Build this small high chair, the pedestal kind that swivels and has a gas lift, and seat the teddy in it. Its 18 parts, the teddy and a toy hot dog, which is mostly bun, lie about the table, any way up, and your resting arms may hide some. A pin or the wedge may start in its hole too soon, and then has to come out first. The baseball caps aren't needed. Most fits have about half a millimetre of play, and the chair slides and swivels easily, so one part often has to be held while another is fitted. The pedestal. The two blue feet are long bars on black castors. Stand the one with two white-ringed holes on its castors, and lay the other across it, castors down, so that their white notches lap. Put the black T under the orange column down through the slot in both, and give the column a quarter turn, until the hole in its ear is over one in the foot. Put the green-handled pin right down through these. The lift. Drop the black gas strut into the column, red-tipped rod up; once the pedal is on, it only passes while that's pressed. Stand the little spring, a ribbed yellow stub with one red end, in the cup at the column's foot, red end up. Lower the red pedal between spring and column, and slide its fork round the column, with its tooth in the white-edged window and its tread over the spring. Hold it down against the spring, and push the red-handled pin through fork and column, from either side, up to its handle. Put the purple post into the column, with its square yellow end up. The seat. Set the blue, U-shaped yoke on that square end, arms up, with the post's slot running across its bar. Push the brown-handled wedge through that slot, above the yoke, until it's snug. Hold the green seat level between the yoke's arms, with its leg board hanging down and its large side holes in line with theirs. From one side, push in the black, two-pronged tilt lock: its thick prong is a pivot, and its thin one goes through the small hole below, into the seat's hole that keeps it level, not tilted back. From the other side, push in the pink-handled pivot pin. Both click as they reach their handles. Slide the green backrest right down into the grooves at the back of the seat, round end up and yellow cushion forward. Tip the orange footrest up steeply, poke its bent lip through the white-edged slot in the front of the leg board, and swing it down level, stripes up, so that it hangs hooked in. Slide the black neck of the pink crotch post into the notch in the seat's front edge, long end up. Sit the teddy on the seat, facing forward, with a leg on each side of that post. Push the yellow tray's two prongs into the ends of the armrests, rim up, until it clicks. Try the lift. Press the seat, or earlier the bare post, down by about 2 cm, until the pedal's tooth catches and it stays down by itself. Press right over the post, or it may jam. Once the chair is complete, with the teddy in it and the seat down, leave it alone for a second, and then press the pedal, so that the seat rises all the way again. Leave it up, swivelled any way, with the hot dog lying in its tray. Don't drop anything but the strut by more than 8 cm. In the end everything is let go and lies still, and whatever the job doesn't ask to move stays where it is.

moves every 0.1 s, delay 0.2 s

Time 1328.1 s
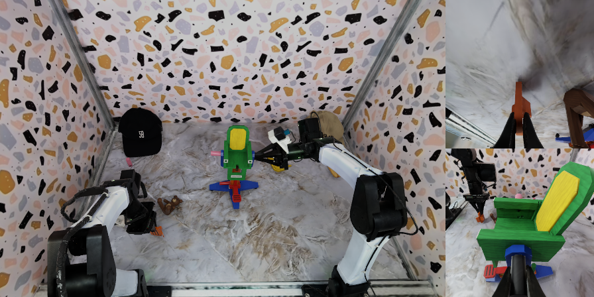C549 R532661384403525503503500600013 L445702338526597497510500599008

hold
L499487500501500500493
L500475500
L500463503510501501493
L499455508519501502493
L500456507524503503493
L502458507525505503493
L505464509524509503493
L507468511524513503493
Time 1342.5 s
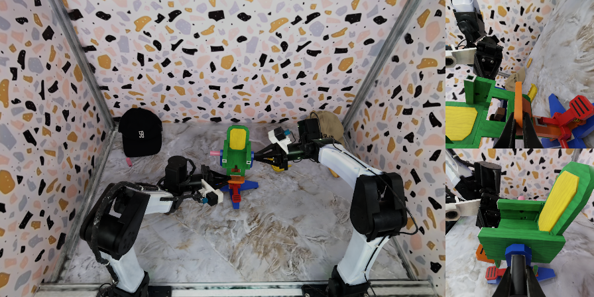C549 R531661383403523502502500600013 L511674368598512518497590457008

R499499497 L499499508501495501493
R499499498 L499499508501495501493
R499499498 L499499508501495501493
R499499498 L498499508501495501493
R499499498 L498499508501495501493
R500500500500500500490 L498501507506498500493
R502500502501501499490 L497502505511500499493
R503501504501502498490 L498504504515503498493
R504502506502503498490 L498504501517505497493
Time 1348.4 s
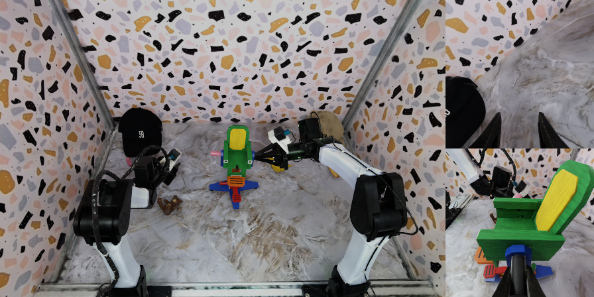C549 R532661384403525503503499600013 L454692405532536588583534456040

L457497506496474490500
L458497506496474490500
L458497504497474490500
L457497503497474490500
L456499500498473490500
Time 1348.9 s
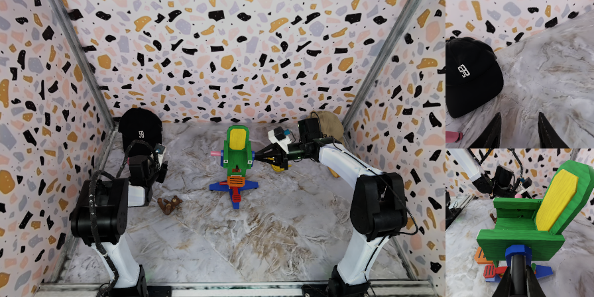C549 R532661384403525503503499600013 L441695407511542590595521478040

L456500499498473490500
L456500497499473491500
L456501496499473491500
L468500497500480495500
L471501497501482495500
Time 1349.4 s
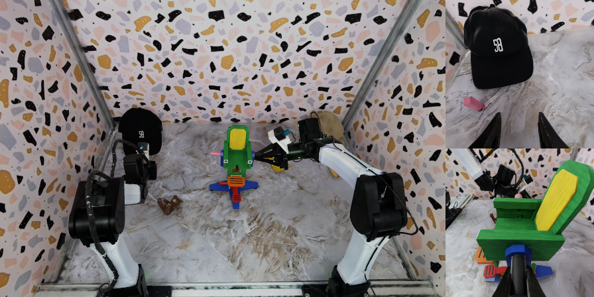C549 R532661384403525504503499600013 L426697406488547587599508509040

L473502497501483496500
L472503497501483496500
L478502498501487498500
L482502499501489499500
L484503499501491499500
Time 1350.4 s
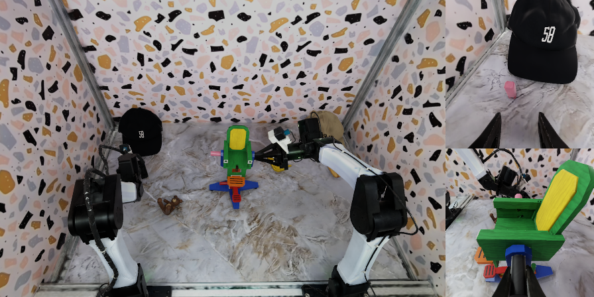C549 R532661384403525504503499600013 L413700405468550580593500537040

L489500501501495501500
L492499501501496501500
L495498501501498502500
L495498501
L496498502
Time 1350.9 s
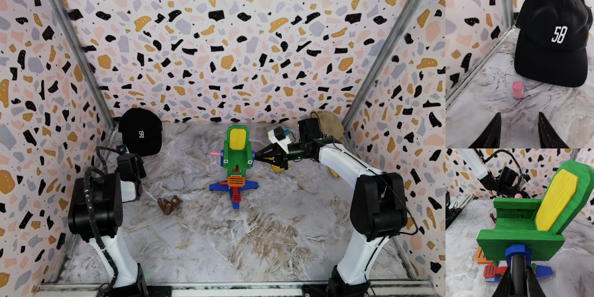C549 R532661384403525504503499600013 L410701405465551579591498542040

L496498501
L496498502
L497497502
L498497502
L498497502
L499497501
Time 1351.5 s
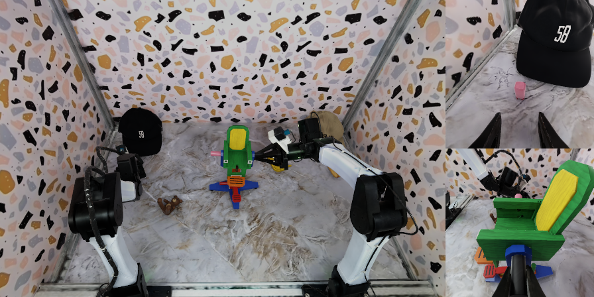C549 R532661384403525504503499600013 L410701405464551578590499543040

hold
hold
hold
hold
L500504509500508501500
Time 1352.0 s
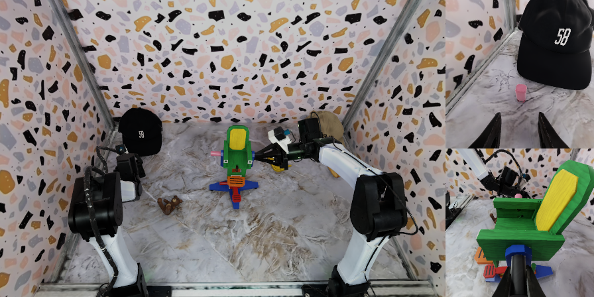C549 R532661384403525504503499600013 L409700405463550579591500542040

L500508517500514501500
L500508517500515501500
L502508516501514500500
L504506514501512500500
L502505514502510500500
L502505511501508500500
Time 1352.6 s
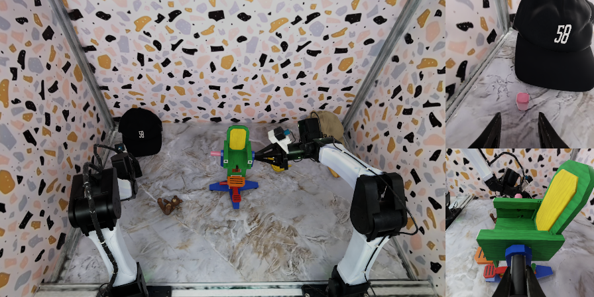C549 R532661384403525504503499600013 L406704410471549582595501533040

L502504510501506500500
L502504509501504499500
L501504509
L500505508500501499500
L501504506
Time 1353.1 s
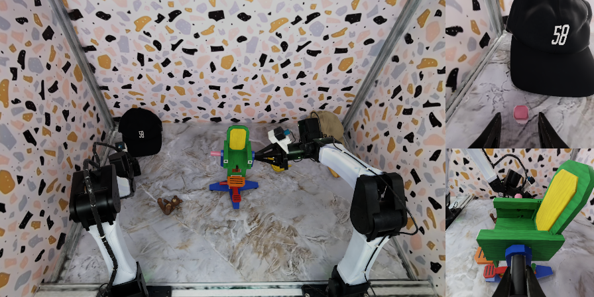C549 R532661384403525504503499600013 L405705414474548584596502528040

L502503504
L503503501
L503504500
L503504500
L503504500
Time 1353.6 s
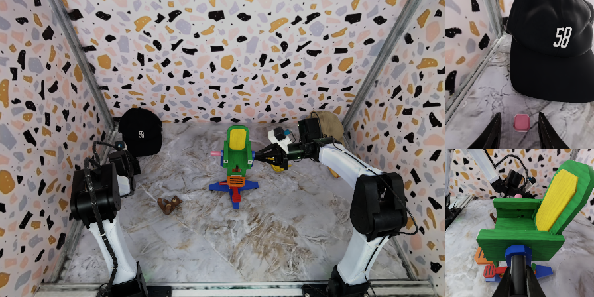C549 R532661384403525504503499600013 L405706415474548584596502528040

L503503500
L503502500
L503501500
L502501500
L502501500
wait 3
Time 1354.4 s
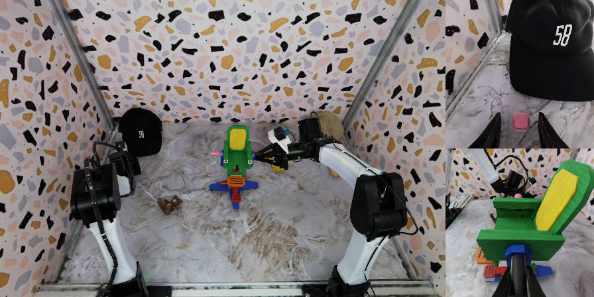C549 R532661384403525504503499600013 L405706415475548584596501528040

L500501500500500499467
L500501500500500499467
L500501500500500499484
L500501500500500500492
L500501500500500500492
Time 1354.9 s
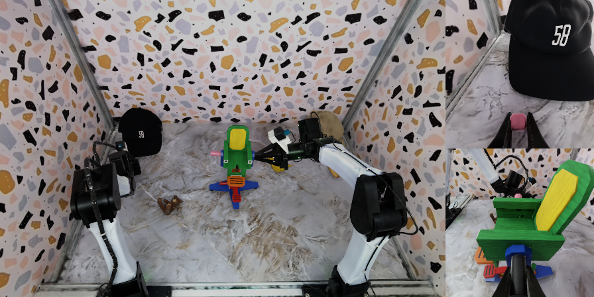C549 R532661384403525504503499600013 L405706415475548584596501528015

L500501500500500500492
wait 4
L502489500499500500490
L503477499498501499490
L510457502497502499490
L517437504498503500490
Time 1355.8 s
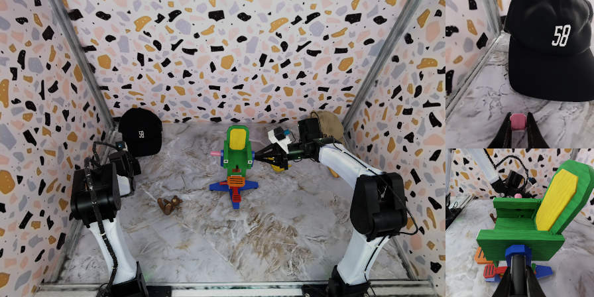C549 R532661384403525504503499600013 L405706415476549584596501527015

L530423506500505501490
L540424502500506502490
L547438493497506501490
L549450486494506501490
L550456480494505501490
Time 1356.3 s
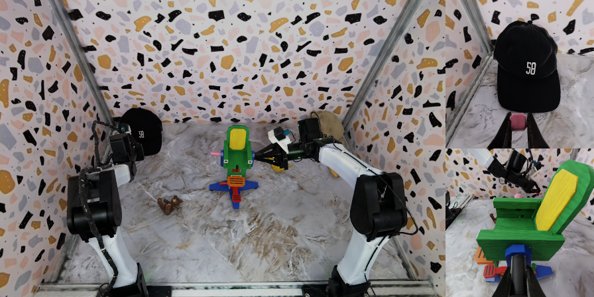C549 R532661384403525504503499600013 L418682419484549586598501518015

L550456477495505501490
L544460475496504501490
L537463476497503501490
L531467476498501501490
L518475481
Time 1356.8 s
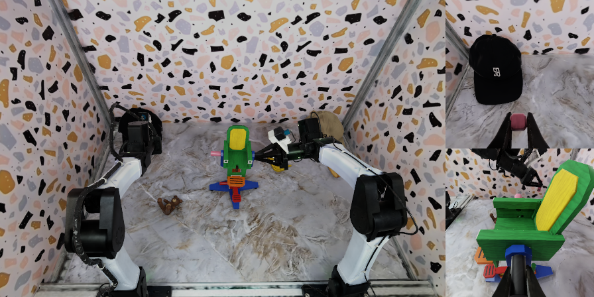C549 R532661384403525504503499600013 L440668413494554584600502506015

L519474480499500501490
L521472479500500502490
L528467476500501502490
L521468480
L519469479502500501490
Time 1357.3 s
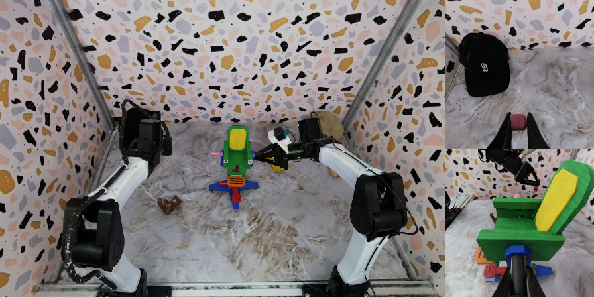C549 R532661384403525504503499600013 L452664406498558581600503501015

L519472476501500501490
L524472472501500501490
L519473478
L517473476502500501490
L518474474501499501490
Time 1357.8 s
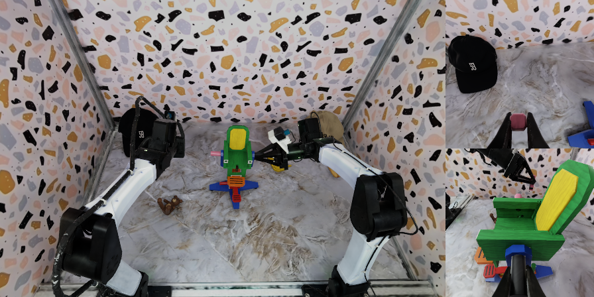C549 R532661384403525504503499600013 L465658399503559581600503494015

L523473470501499501490
L517474476
L514476475502498500490
L513478473502497500490
L519477468502498500490
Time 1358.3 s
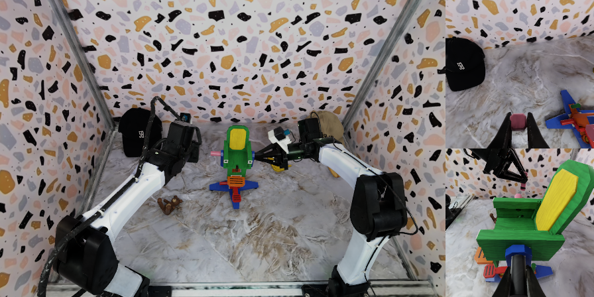C549 R532661384403525504503499600013 L476654391506561579599503490015

L514477474503498500490
L512477476504497500490
L513479475504496500490
L519479471504496500490
L513480477504496499490
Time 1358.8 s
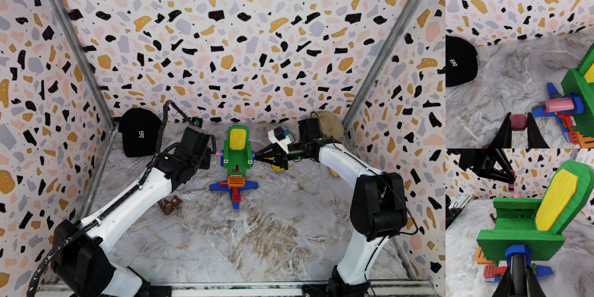C549 R532661384403525504503499600013 L486651382508561579599503488015

L511482481505494499490
L513486482505493498490
L522487479506493498490
L517490484505494499490
L515497490504493499490
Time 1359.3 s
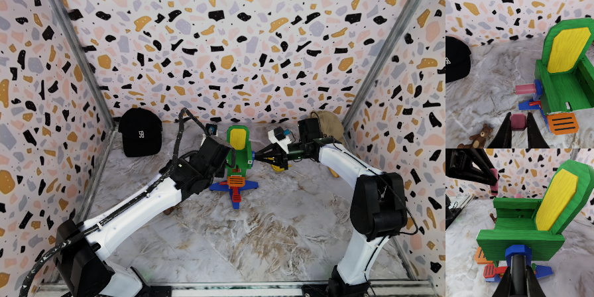C549 R532661384403525504503499600013 L499648373511559580599501486015

L516502493505493499490
L521503494506493498490
L522501494506495498490
L514501501506494498490
L506499506506494498490
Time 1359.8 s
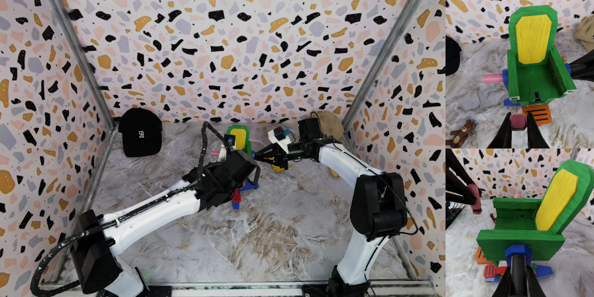C549 R532661384403525504503499600013 L512654367510558581599500487015

L502498507506495498490
L501498507506496498490
L499499505505497499490
L498503504504497500490
L497506503503497502490
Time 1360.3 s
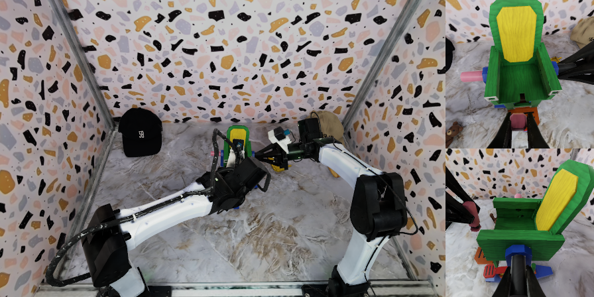C549 R532661384403525504503499600013 L516655369511555583599497489015

L497507503503497502490
L497507503503497502490
L495505502503497502490
L494501501503497502490
L493499501502497502490
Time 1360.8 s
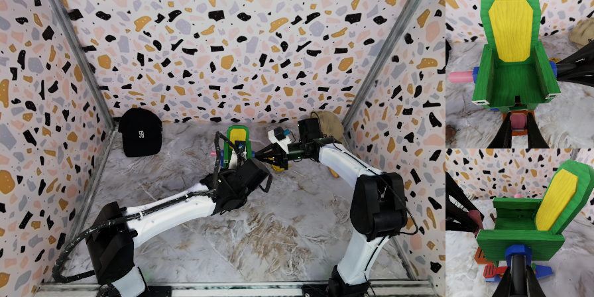C549 R532661384403525504503499600013 L517659370511555583599497489015

L493499500502497502490
L493498500502497502490
L493498500502497502490
L493498500502498502490
L494499499
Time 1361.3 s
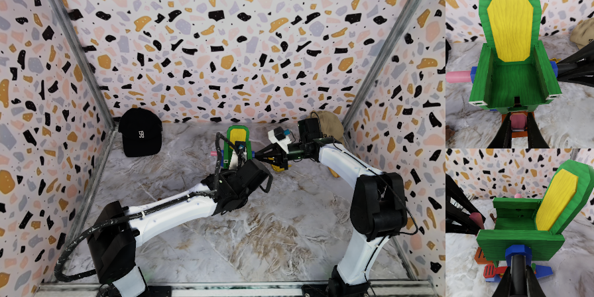C549 R532661384403525504503499600013 L517659371509554584600497490015

L496499499
L498497499
L499495499
L500495499
L500496499
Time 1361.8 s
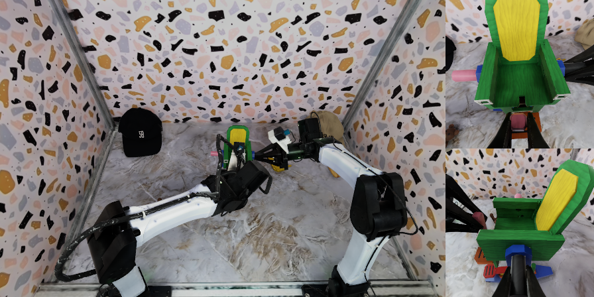C549 R532661384403525504503499600013 L516660371507554584600499492015

L500496499
L500497499
hold
hold
hold
hold
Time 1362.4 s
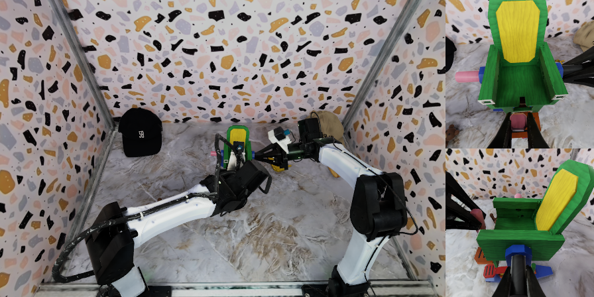C549 R532661384403525504503499600013 L516659370508553584600499492015

L501500502499498501490
L501499503499495501490
L503497505498494502490
L506498506498493503490
L504503508497495503490
L500507508497496503490
L497508506498497503490
L499506505498498502490
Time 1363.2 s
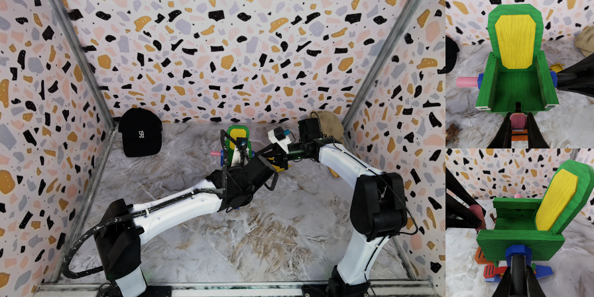C549 R532661384403525504503499600013 L518656372504554584600499495015

L499505505498498502490
L499505505498498502490
L500505505
L500505505
L499505504
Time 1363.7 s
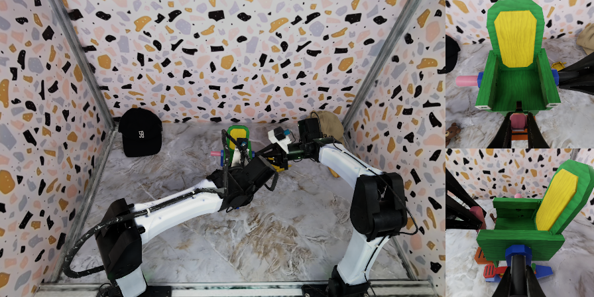C549 R532661384403525504503499600013 L518656372504554584600500495015

L498503503
L498500501
L500499501
hold
hold
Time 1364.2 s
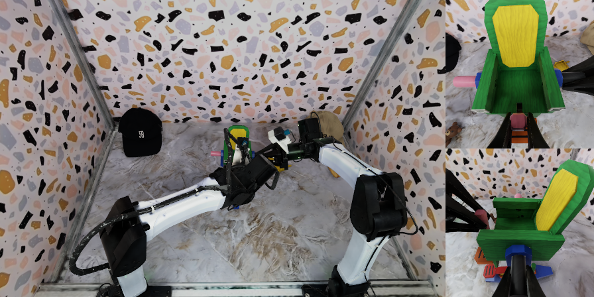C549 R532661384403525504503499600013 L517658373502555583600502497015

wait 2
R499499499 L500501502502500500490
R497499498 L499501504
R497499497499499501490 L499502505503499500490
R498499497 L498503506
R498499497 L499505504
R498499497 L499507503
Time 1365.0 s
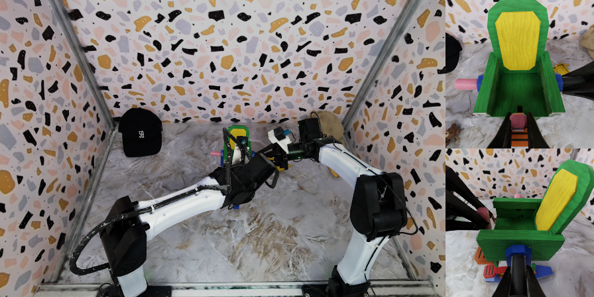C549 R532661384403525504503499600013 L517656374501553585600500499016

R498499497 L499508502
R498498497 L499508501
R498498497 L499508501
R498498497 L500508501
R499498497 L499509502
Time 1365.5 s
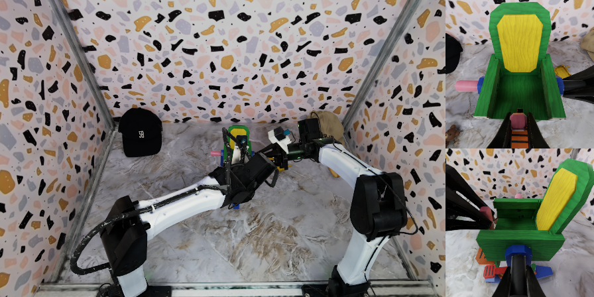C549 R532661384403524503503500600013 L517657375501553585600500499016

R499499496 L500508501
R499498496 L500506501
R499498497 L500505501
R499497497 L500505501
R499497497 L500505501
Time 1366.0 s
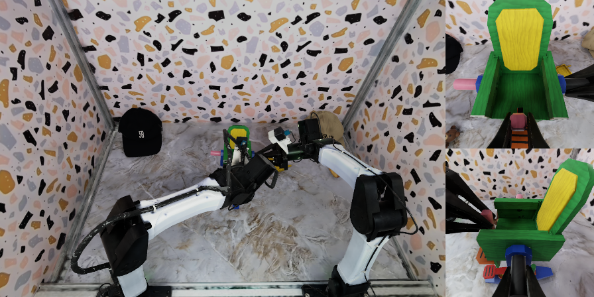C549 R532661384403524503503499600013 L517658375501553585600501499015

R499497497 L500504501
L501503500
L501504499
L501503499
L501503499
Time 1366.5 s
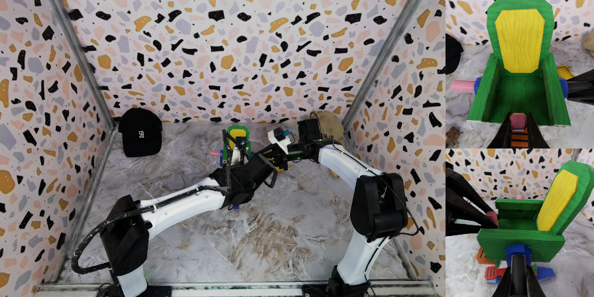C549 R531661383403524503503500600013 L517658376500552585600501499015

L501503499
L501503499
L501503498
L501503498
L501503499
L501503499
R501499501 L500501501500502500490
R502500502 L500500503501503499490
R500499500500499501490 L499499504501504499490
R498497497499498502490 L497498504501504498490
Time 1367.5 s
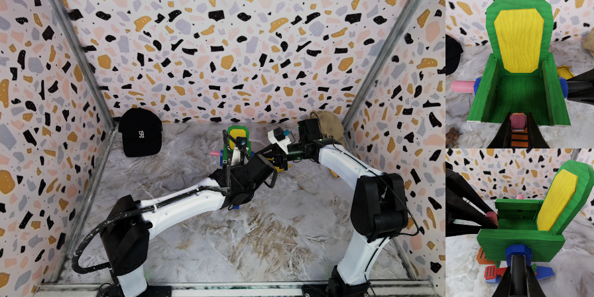C549 R531661384403525504504499600013 L517659376501551586600501498015

R497496496499497503490 L496497506
R497496495498497503490 L496497507500501499490
R497496495498497503490 L496497507
R497496495499497503490 L497497507
R499497498499498502490 L498498504
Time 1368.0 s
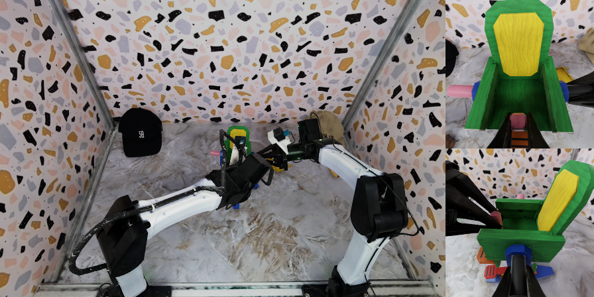C549 R531661383403525503503500600013 L517659378504551586600499495015

R500498500500499502490 L500498502500500500490
R501498502 L501498501499501500490
R502499503500500501490 L501499500
R503499505501501500490 L502500499
R503499505 L502500499
R503499505 L502500499
R503499505 L502500499
R503499505 L502500499
R503499504 L502500499
R502499504
R501499503
R500499503
R500500502
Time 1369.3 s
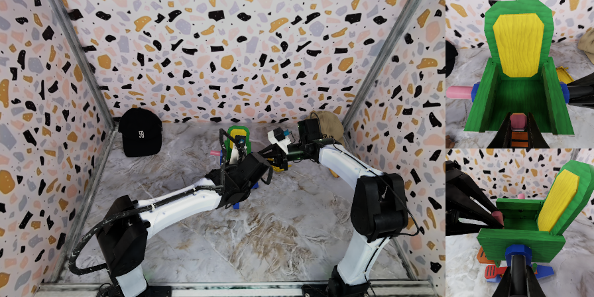C549 R531661383403525504504500600013 L517659378505551586600499495015

R500501502
R500501502
hold
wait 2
L499501499499500500521
L499500499499500500521
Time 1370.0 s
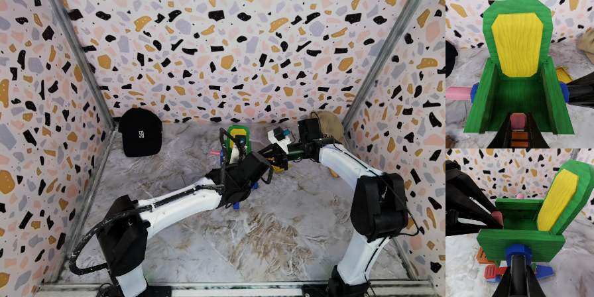C549 R532661384403525504504499600013 L517659378505551586600500495015

L500500500500500500516
L500492501503499498500
L500489502504499497500
L499489503504499497500
R500501500500500500521 L499490503503499497500
